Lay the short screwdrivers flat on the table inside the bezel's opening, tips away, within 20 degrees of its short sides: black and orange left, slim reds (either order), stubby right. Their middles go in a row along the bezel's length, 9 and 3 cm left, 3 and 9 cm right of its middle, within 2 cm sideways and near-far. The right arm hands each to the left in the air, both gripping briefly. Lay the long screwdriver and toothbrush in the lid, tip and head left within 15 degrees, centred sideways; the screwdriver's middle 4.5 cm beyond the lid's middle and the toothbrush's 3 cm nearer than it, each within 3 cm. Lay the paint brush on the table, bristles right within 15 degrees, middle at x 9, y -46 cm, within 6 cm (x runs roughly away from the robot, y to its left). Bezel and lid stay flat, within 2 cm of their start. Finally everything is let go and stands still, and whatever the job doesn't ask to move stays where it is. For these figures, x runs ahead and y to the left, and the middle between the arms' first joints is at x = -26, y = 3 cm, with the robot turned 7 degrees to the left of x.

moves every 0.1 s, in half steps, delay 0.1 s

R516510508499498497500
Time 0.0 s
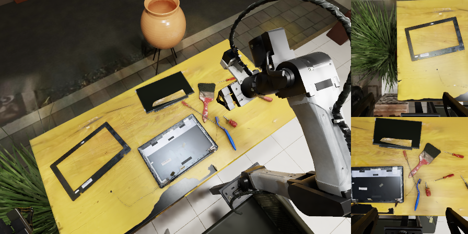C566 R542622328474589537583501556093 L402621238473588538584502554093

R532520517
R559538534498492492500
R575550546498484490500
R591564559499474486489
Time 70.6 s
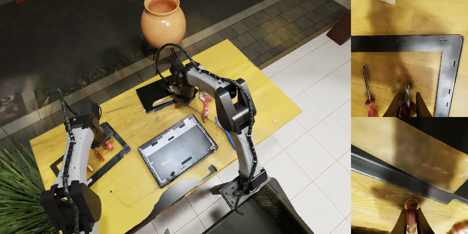C566 R513697358502600499560500580015 L419692310487599509571503570022

R506440489500510500493 L473336465526498507500
R507402488500518500493 L468348454526500507500
R504374484504544502486 L459384449521500507500
R505362478505566503490 L455412456520500506500
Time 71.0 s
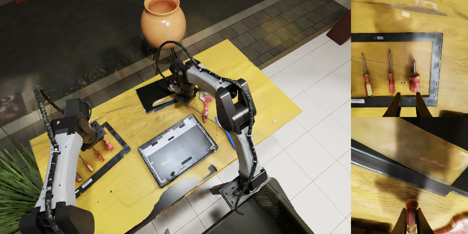C566 R513691357502600498566500575015 L417672303485597516571499571022

R512370461505584503490 L465436468518500505500
R513386450504592502490 L473444479516502504500
R517408439503598504490 L480448494515502506500
R518426432501600503490 L483450502515502506500
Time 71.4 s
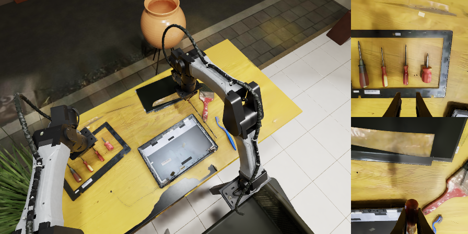C566 R513675353501600501590499544015 L414670297484597518570498571022

R520446424501602503490 L486456504515502506500
R520458424502602505490 L486456504513500505500
R518474423503604506490 L486454504513500505500
R515480429505604507490 L486452506513500505500
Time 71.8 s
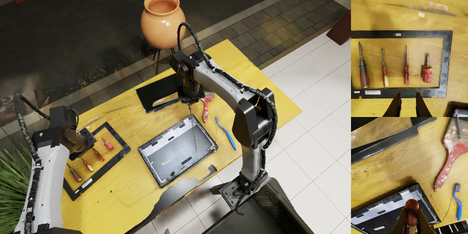C566 R516670341502600499600498500015 L414669297484597518571498571022

R510490435509604509490 L486456504513500505500
R509498437509604509490 L490468506510500503500
R509516441509604509490 L494484506506500501500
R507528447511604510490 L500500504
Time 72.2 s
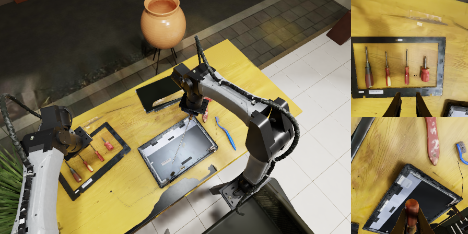C566 R518672329502600499589498454015 L412663297482595524571496571022

R505550460511602510490 L501506503
R501566473511600510490 L501506503
R498568492510576507490 L499506502
R494564506509550505490 L500506500
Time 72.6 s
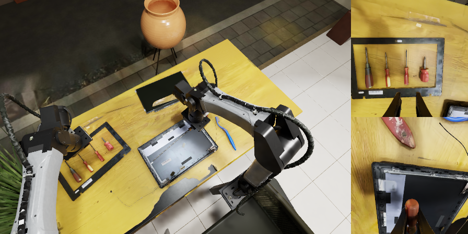C566 R520684321502600499559499419015 L412663297482595524571495570022

R493548512506528501490 L500506500
R497544510499516497490 L500506500
R503528504500510496490 L500506500
R505514498500506496490 L500506500
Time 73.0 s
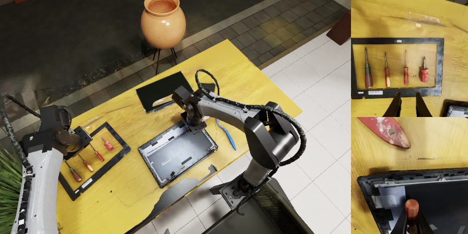C566 R518690322502600499552498415015 L412663298482595525571495570022

R507502499 L500506500
R508502498 L500506500
R508502498 L500506500
R508502498 L500504500
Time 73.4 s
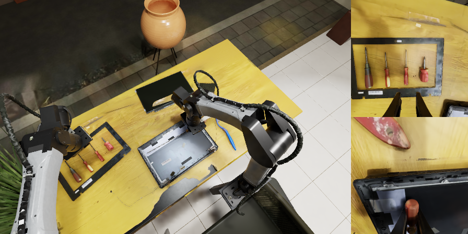C566 R518690323502600499552498414015 L412663298482595525571495570022

R508502498 L500504500
R508502498 L500504500
R506500497 L500504500
R504498500 L500504500
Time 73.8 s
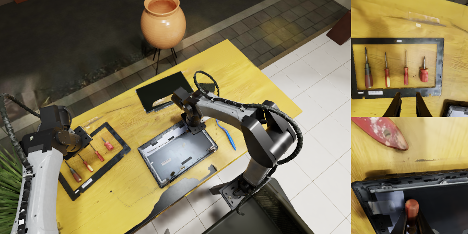C566 R519690322503600499551498414015 L412663298483595524571495570022

hold
hold
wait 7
R498502499
R496508498
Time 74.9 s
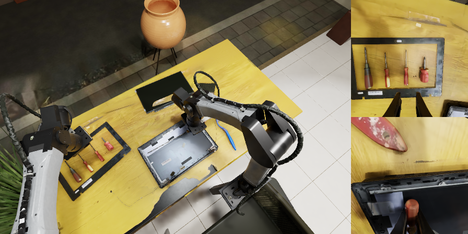C566 R519690322503600500551498414015 L412664298483595524571495570022

R497510496499500502518
R496508498499500502518
R496506500501500503516
R493504501
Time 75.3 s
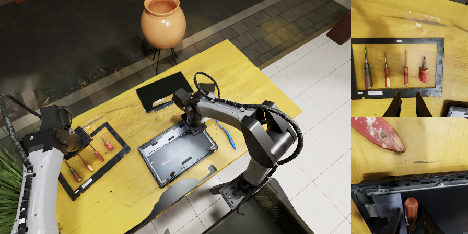C566 R519691322503600500551498414032 L412664298483595524571495570022

R494504499
R494502499
R496502500
R496500498
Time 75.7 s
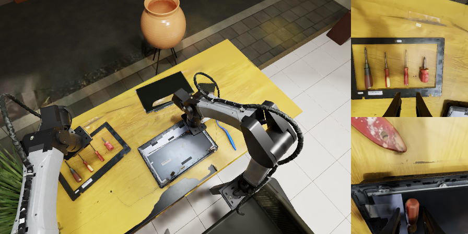C566 R519691322503600500551499414032 L412664298483595524571495570022

hold
R496482498
R496462498
R500420504500488500500
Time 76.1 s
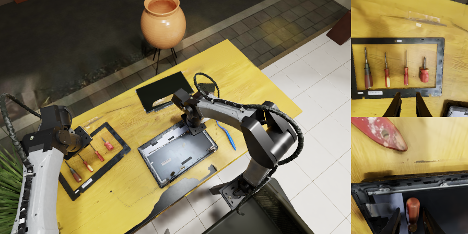C566 R519690322503600500551499414032 L412664298483595524571495570022

R502384513502474501500
R521374550506450501500
R549382578505432498500
R574428609506416492507
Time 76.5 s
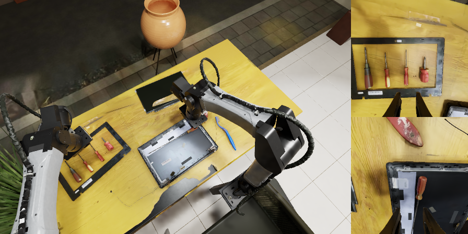C566 R519669332497600508567508426034 L412664298483595524571495570022

R584468624506406489507
R578524623506398485506
R571560622506396485500
R552588591507406490500
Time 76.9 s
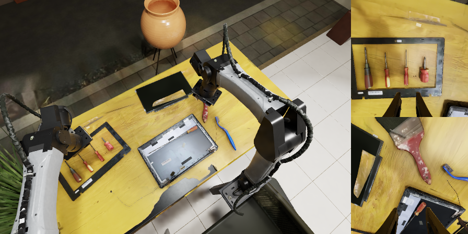C566 R532669348498600509589506454041 L412664298483595524571495570022

R532598569512418495500
R510596537505440498500
R499594520497456496500
R495576518494474499500
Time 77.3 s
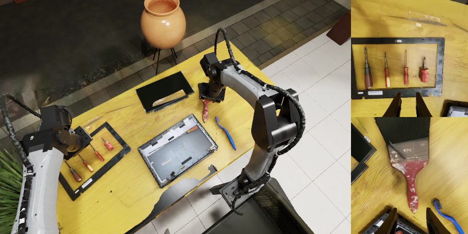C566 R537682354499600509599503484041 L412664298483595524571495570022

R498562512492484498500
R500540509495492502500
R501528507496494503500
R502520505
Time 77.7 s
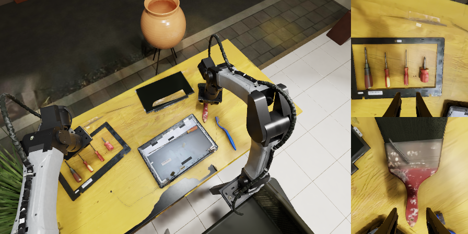C566 R537688354499600507599502489041 L412664298483595524571495570022

R500520504
R500520504
R501518503
R499518502
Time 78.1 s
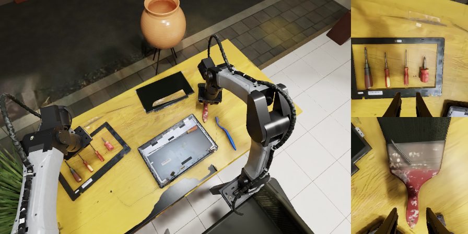C566 R536689355499600507600502490041 L412664298483595524571495570022

R502512501
R504506502
hold
hold
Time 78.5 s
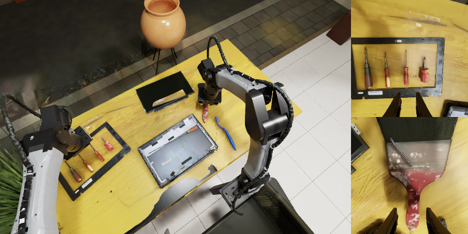C566 R536690355498600506600503491041 L412664298483595524571495570022

hold
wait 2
R500514500496502498500
R502526501491502500500
R503534499489502499500
